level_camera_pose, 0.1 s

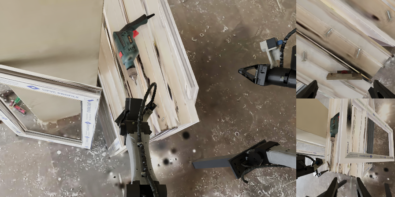R 485 708 334, -58 71 40, 81 50 31, 31. L 160 980 185, 19 95 24, 77 0 -63, 89. Camera 1622, 21 94 29, 98 -22 0
R621677333442571540581550531031 L540745296519595524577500437089

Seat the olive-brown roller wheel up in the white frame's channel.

R621677333442571540581550531030 L540748297519595524578500437090
